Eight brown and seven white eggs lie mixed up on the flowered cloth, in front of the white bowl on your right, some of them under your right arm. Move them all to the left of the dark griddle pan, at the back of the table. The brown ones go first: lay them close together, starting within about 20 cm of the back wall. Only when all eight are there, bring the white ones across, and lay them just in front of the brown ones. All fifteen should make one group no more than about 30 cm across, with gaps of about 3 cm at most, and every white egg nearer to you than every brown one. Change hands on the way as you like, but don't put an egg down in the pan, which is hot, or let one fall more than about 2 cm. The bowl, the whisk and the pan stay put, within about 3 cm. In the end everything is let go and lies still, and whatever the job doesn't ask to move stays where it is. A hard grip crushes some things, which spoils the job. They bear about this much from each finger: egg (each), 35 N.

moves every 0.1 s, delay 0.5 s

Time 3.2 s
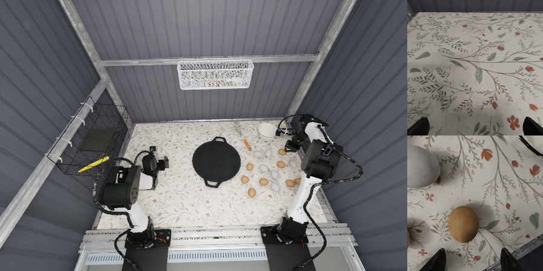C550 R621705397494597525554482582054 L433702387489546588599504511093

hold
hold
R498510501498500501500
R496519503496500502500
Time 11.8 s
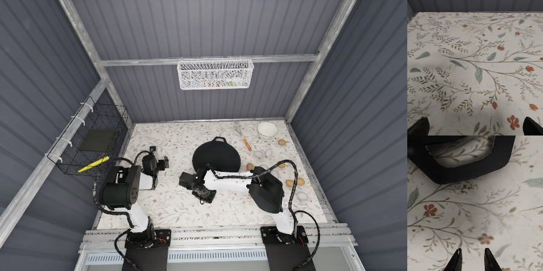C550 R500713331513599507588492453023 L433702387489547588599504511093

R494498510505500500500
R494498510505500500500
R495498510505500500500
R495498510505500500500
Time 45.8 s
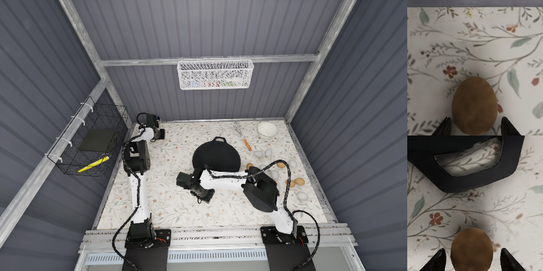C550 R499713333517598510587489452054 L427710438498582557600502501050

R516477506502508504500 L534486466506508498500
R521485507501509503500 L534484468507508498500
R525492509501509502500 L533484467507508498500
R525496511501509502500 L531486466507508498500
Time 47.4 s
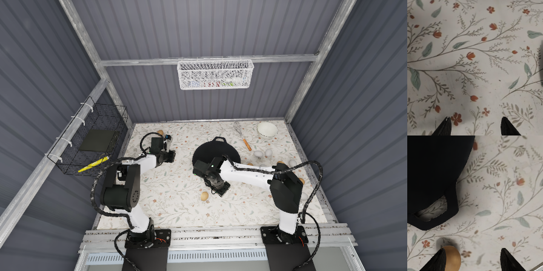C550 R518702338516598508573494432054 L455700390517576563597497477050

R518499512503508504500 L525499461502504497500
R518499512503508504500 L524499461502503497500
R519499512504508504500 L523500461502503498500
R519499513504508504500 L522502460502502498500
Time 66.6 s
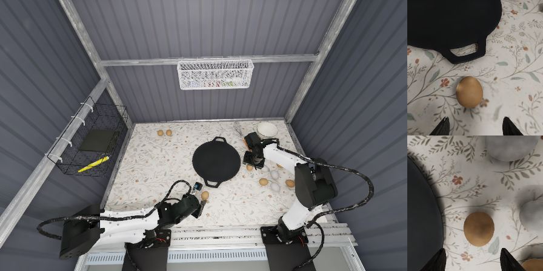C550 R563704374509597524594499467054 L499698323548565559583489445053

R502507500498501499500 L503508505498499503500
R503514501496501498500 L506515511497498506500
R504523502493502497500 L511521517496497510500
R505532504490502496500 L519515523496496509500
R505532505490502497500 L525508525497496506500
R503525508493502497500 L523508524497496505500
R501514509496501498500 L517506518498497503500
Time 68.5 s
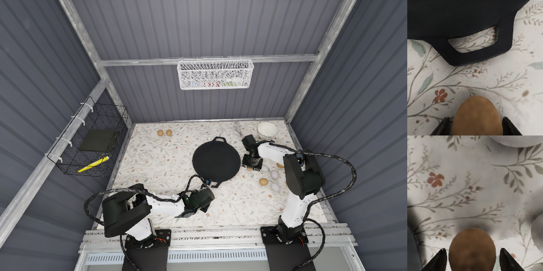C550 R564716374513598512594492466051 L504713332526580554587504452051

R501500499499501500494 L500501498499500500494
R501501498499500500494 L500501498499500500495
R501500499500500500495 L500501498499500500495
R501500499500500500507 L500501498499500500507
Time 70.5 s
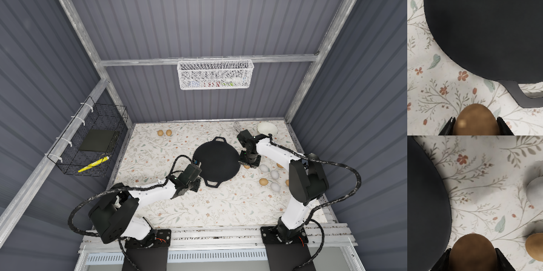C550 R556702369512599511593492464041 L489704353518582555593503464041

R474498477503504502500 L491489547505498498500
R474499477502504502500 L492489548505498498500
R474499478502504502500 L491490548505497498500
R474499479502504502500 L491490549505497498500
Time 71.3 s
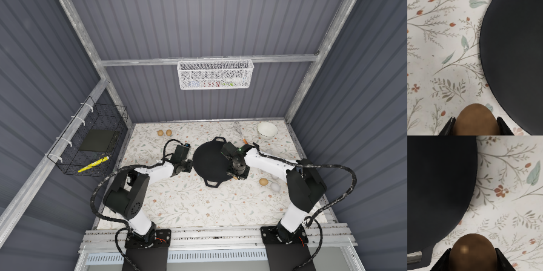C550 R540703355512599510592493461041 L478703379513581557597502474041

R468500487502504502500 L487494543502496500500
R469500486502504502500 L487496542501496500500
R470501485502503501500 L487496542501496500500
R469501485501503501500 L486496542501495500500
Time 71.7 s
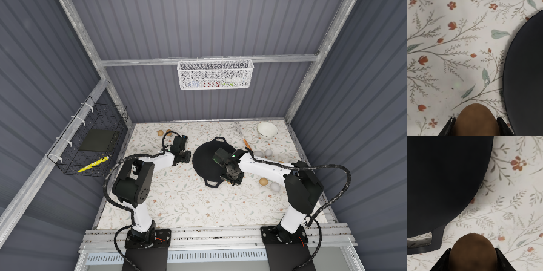C550 R533703349511599511591495459041 L474703392510580559598502479041

R469501485501503501500 L486496542501495500500
R469500485501503501500 L486496542501495500500
R470501484501503500500 L485497541501495500500
R471502483501503499500 L484497540500495500500
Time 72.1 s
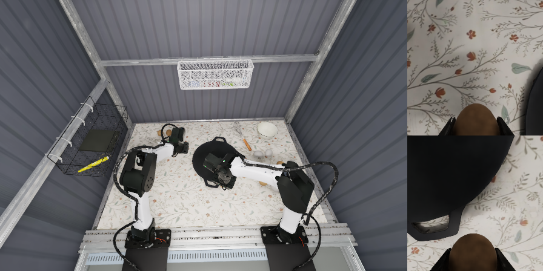C550 R522705344509599512590497457041 L469702408507579561599502486041

R472506483500503498500 L484500540499494500500
R475509484500503496500 L485502538499494501500
R484507488500503496500 L489502525499495501500
R491509490500502496500 L490508517498495500500
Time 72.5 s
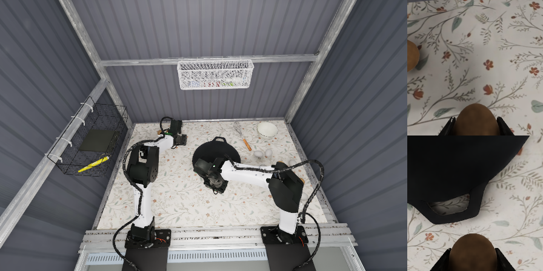C550 R511705340508599512590498456041 L465702422504578562600502491041

R495510492500502496500 L490510514498495501500
R495512493500501496500 L489509518499495501500
R494511493500500497500 L489509516500495501500
R497509494 L490508511500495501500
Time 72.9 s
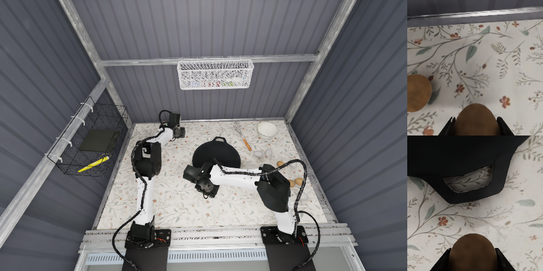C550 R501708336510599512589497454041 L461702436502578563600502495041

R498506496500500498500 L491506508500496501500
R498506496 L493503508501497501500
R498507496 L493503508501497501500
R498507496 L493503508501497501500
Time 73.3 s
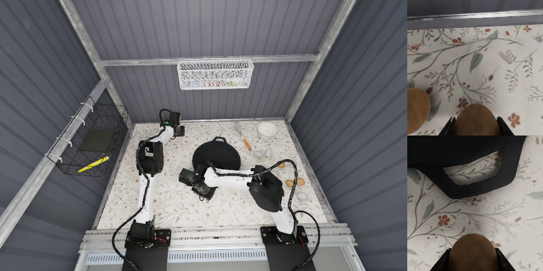C550 R499712335513599511587494452041 L460706441500580561600502497041

R498506496501499498500 L493503508502497501500
R499507496 L493503507502497501500
R499505496 L494500506502497501500
R498502496 L495499506502497501500
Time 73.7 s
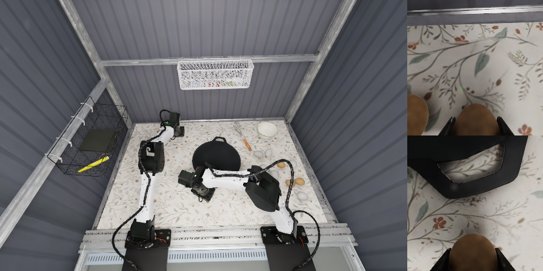C550 R499714335515598510587492451041 L458710443499581559600502499041

R497500496 L494499506502497501500
R497500496 L494499505502497501500
R497500497 L494499505502497501500
R498500497 L495499505502497501500
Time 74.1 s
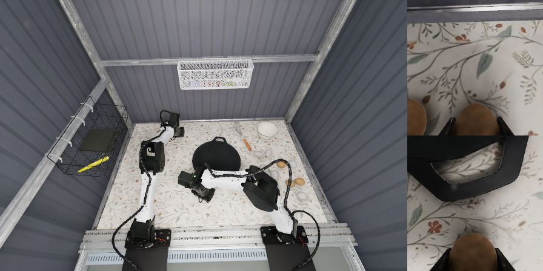C550 R499716335516598509587490451041 L458712444499581559600502499041

L495499505
L496499503
L498499502
hold
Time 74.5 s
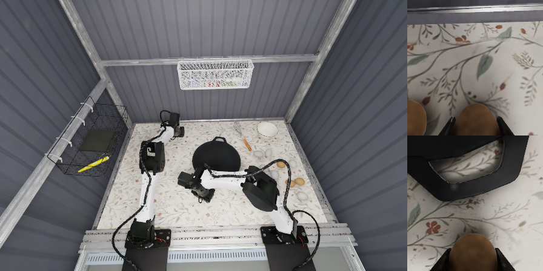C550 R500716334517598509587490451041 L458712444499581559600502499041

hold
hold
hold
hold
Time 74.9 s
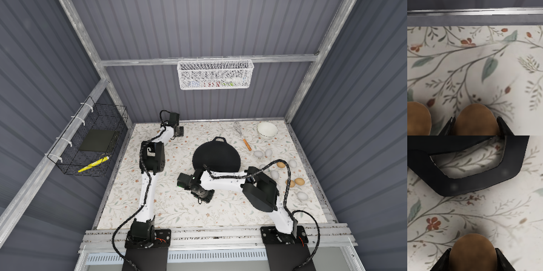C550 R499716334517598510587490452041 L456712445497580560600503502041

hold
hold
R500500500499500500514 L501500499500501500514
R500500500499500500514 L501500499500501499509
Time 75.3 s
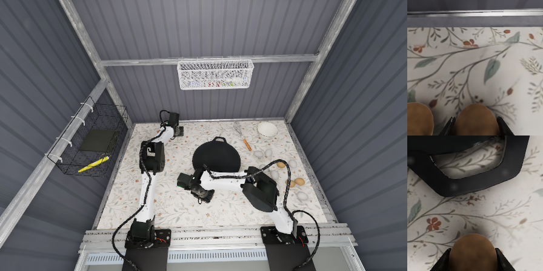C550 R499716334517598511587490452041 L456712445496580560600503502041

R500500500499500500509
L501501498
L501502497
L501501497
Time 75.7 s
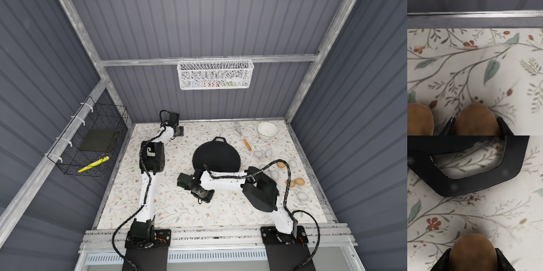C550 R499716334517598511587490452041 L456712445496580560600503502041

L501501498
R499494499 L500490492
R499486497 L500480486
R498477496 L501468477
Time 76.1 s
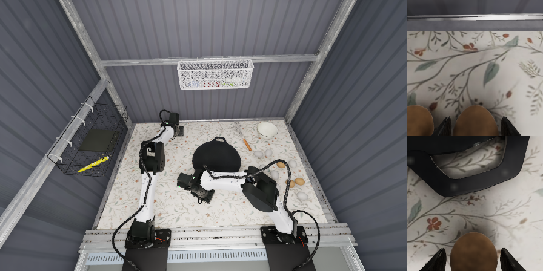C550 R499716334517598511587490452054 L456711446496579561600503502050

R501471493 L502453474502502500500
R506467492499504500500 L507450471505504499500
R511464491499507500500 L511451470507506498500
R520467493500511501500 L515462468507507498500
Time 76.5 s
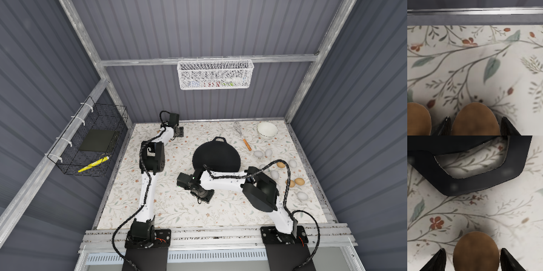C550 R498715334516598511587491452054 L456713444497580559600503502050

R526467497500512503500 L519471469508508498500
R532475501501513504500 L524478468508509498500
R539485502500514502500 L527480468508510498500
R541494506500515502500 L526478470509509497500
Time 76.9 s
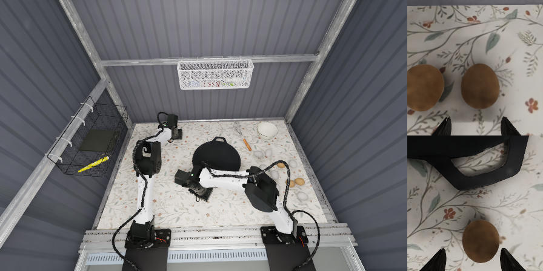C550 R497710334516598511587491451054 L455708434497582557600503501050

R537497507500515503500 L525477471510509497500
R534497507501514504500 L524478471510508497500
R531496508502514505500 L524479470509508497500
R531496508502514505500 L525481470509509497500
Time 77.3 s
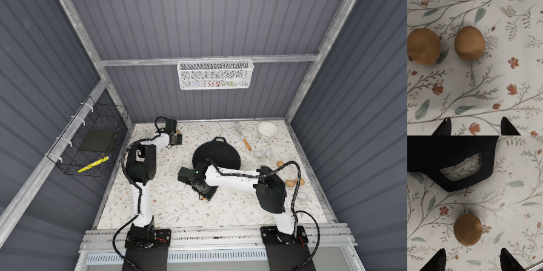C550 R503702333515598510582494443054 L458704420502582557600501496050

R531496508502514505500 L524482469509508497500
R532497507502514504500 L523483469508508497500
R532497507502513504500 L523483469508508497500
R532498507502513504500 L523484469508508496505
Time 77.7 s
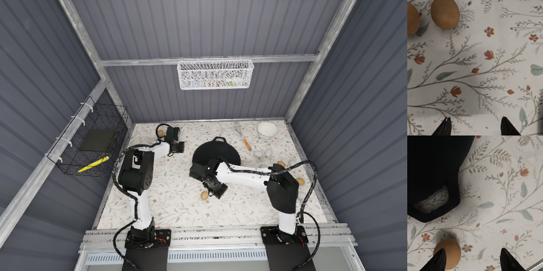C550 R514702335517598508574493433054 L463704408507581559599499489050

R533499507502513504500 L523485467507508496505
R533499507503513504500 L523487466507508496500
R532499506503513504500 L524487467506507496500
R532499506503513503500 L523488466506507495500
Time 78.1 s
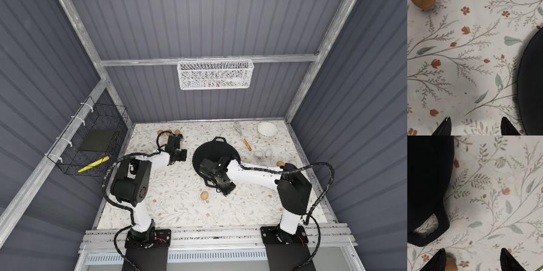C550 R525702339515599507563496423054 L470702393514578561598498481050

R532500507503513503500 L522488466506506495500
R533501507503513503500 L521490465505506495500
R534501507503513502500 L521490466505505496500
R533500507503513502500 L520490466505505496500
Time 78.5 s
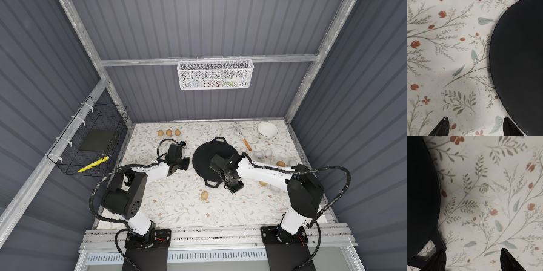C550 R536702341514599507553499415054 L475701379520576562596497473054

R533500507503513502500 L519492466505504496500
R533501506503512502500 L517493466505504496500
R534502506504512502500 L516493466504503496500
R533502506504512502500 L516493466504503496500
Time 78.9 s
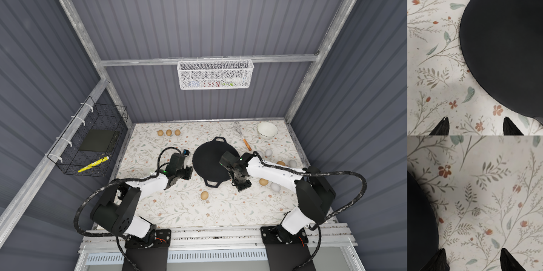C550 R546703344513599507541501409054 L481701366528574561593494464054

R532502506504512502500 L516493466504503497500
R532501506504511501500 L514496465503502497500
R531501506503510501500 L512498466502501498500
R523501503503506500500 L505499477
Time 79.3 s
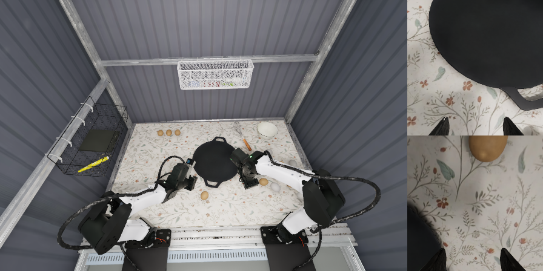C550 R556703347512599507527503404054 L487700352536572560589492456054

R520501503503505500500 L503500481501498500500
R518502501503504500500 L502501483501498500500
R519501502503505500500 L502501482501499500500
R517501501502504500500 L502500484
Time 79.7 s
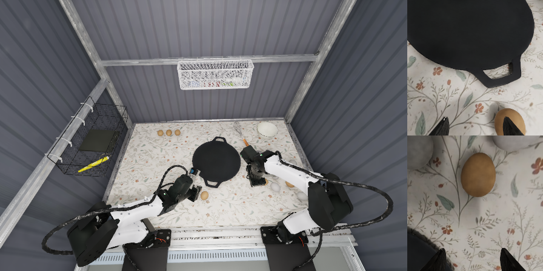C550 R567703349511599508513506401054 L494698339544568559585490448054

R513501500502502500500 L500500489502498500500
R511501499 L499501491
R510501499502501500500 L498501492
R509501499 L499499494
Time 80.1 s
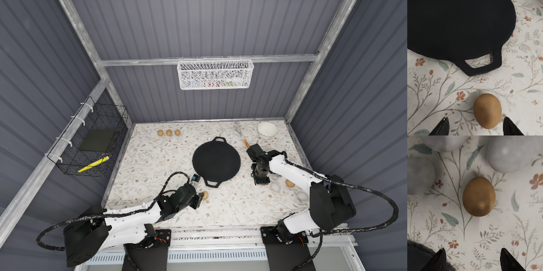C550 R573703351511599508505508400054 L497698331547567558583489446054

R509501499 L499499494501498501500
R509501498 L499499494
R508501498501500500500 L498499495
R506501497 L498499497
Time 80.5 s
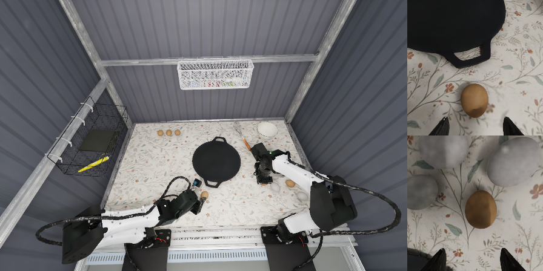C550 R576704352512599509501509400054 L499698326549566557582488444054

R504501497 L497499501502498501500
R503501497 L497498502
R503501497 L497498502
R503501497 L497499502
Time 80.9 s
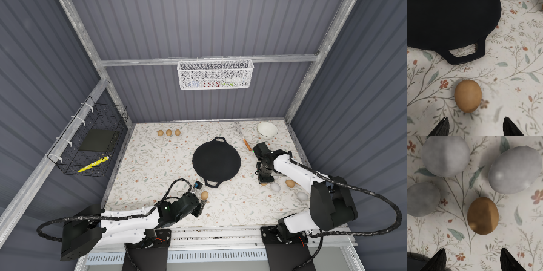C550 R578704352512599509500509400054 L499698324549566557582488444054

R502500497 L497500501
L498501500
hold
hold
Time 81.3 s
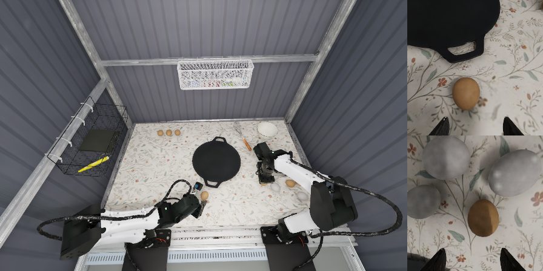C550 R579704352512599509499509400054 L500698323549566557582488444054

hold
hold
hold
R502507499497499499500 L503507505498499503500
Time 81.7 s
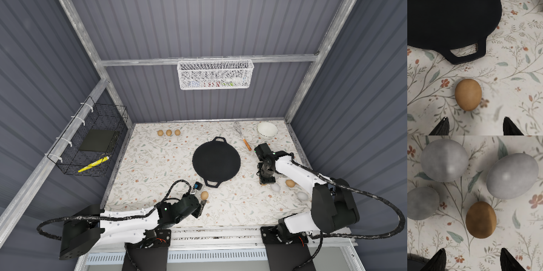C550 R579704352512599510500510400054 L499698323548565559583489445054

R504514499494498498500 L505514510497498506500
R506524498490497496500 L509522517495497510500
R507531498486496495500 L516519523495497510500
R506530498487497496500 L523511525496497507500
R505525500489498497500 L523510522497498505500
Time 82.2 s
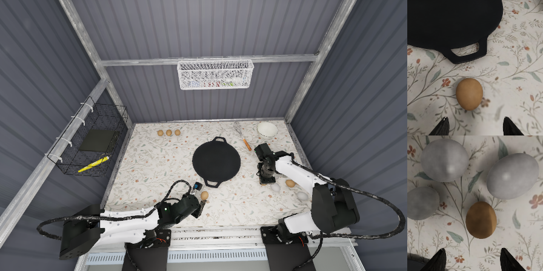C550 R579704352512599510500510400054 L499698323548565559583490445054

R503515502493499498500 L519507516497499503500
R501510503495500498500 L514505513498499502500
R500504504 L511500509
R500501505 L509498507
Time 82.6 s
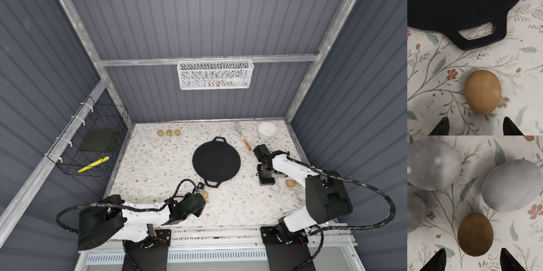C550 R581711351515599500502500400054 L499709327533576556586500449054

R500499505 L507497505
R500499505 L507497505
R500499505499500499495 L506497505500501499495
R500499504499500499495 L506498505500501499495
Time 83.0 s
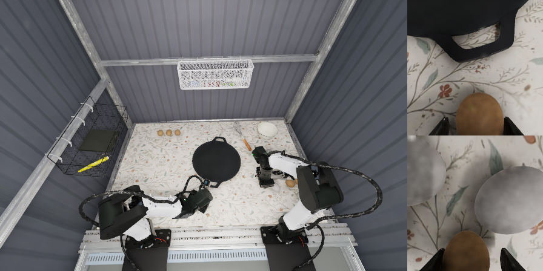C550 R582717350517598492503491400054 L502713331527579554587504451054

R500499502499500499494 L505498504499501499494
R501499499499500499494 L504499502499501499494
R501500498499500499494 L504499500499501499494
R501500498499500499494 L502500499500501500494
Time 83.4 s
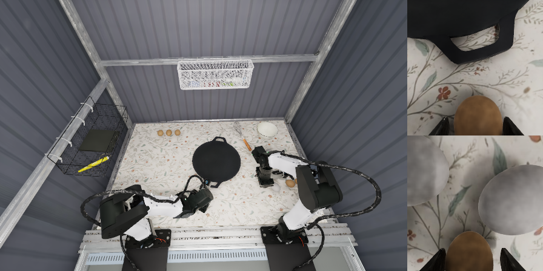C550 R582717350517598493503492400053 L503713331527579554587504451054

R501500499499500499494 L501501499500500500494
R501500499500500499494 L500501499500500500494
R501500500500500500494 L500500500500500500494
R501500500500500500495 L500500500500500500495
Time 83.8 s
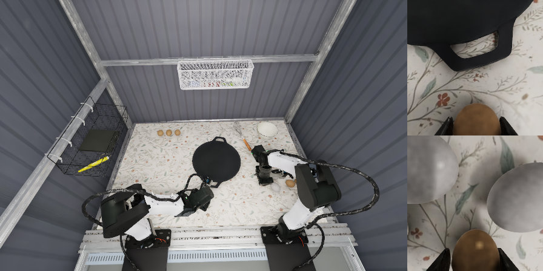C550 R582717352517598493503492400045 L504712333528579554587503451045

R501500500500500500507 L500500500500500500495
R501491500 L500489500500500500507
R501483500 L499478501
R500473500501499500500 L495469509500499500500
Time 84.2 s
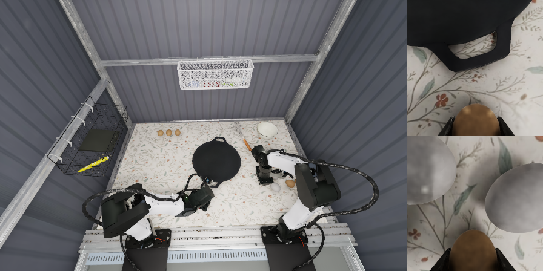C550 R582717351517598492503491400041 L504712333528579554587503450041

R499465500502497500500 L490462517501497499500
R494462498502493500500 L481471527501495500500
R489463495501490501500 L475483530500495501500
R480473491501488501500 L473493531499496502500
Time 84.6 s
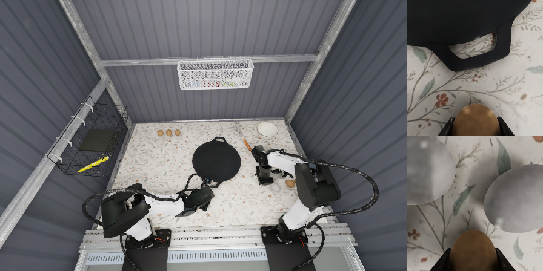C550 R582716351517598491503490401041 L504712332527580554587504450041

R472480488500487501500 L476495532499497501500
R467488488501486501500 L481493533500498500500
R465492490502487501500 L483494535501498499500
R465495492503489502500 L483496535501498499500
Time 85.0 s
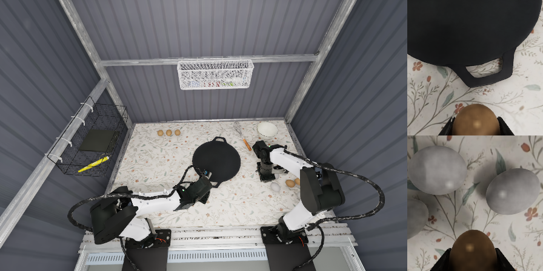C550 R582707352517598493505492400041 L502702339527579556589502454041

R465496493503490502500 L483495537502498499500
R465497494503490503500 L486493540503498498500
R464498495503490503500 L487491542504498498500
R463499495503490503500 L489491543504498497500
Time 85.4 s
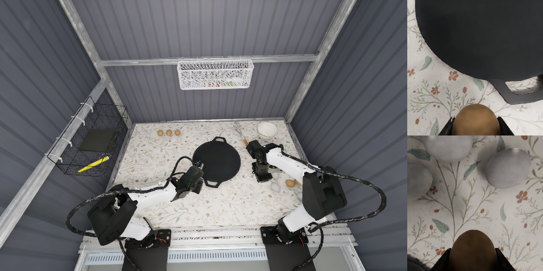C550 R573703350519598495520491402041 L493702351521580556592503461041

R462501496503491503500 L489491543504498497500
R461501496503491503500 L491491544504497497500
R461501496503491503500 L492491545504497498500
R460501496503490504500 L495491546504497498500
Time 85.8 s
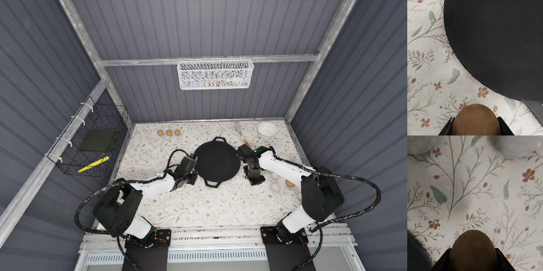C550 R563702347519598499534492406041 L485703362517581556594504467041

R461501496503490504500 L495491547503496498500
R461501496503490504500 L496491546503496498500
R460501496502490504500 L496493545502496499500
R459501495502490504500 L495495542501495499500
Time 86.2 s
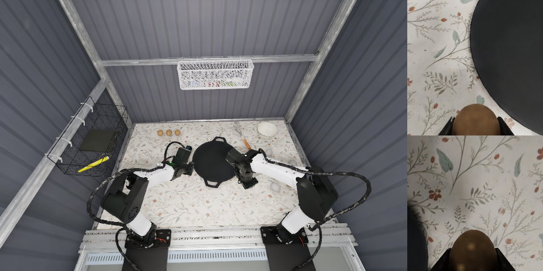C550 R552703344519598502546493411041 L480703375514581557596503472041

R459501495502490504500 L495497541500495500500
R460501494502489504500 L494497540500495500500
R460501494502489504500 L493497541500494500500
R460501493502488503500 L492497541500493500500
